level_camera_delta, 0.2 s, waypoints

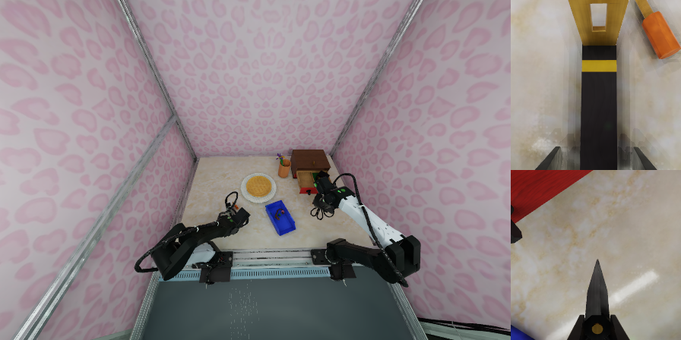R 358 750 369, 16 94 30, 84 2 -54, 19. L -142 869 327, -17 86 49, 95 1 32, 48. Camera 887, 0 77 64, 100 1 0

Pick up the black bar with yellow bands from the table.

R499472521496490498488 L502503498498501498501
